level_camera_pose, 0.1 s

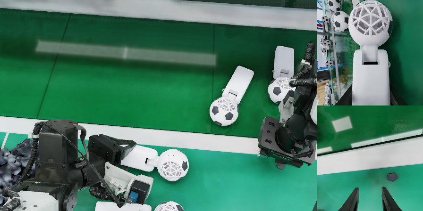R 230 669 286, -13 99 7, 94 14 -31, 34. L -62 663 285, 61 59 53, -24 78 -58, 44. Camera 709, 0 85 52, 100 0 0
R558667321487599507594514469034 L485666321561559553476578442044

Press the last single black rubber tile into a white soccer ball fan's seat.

R565669320499600498595500468034 L485666321561559553476578442000
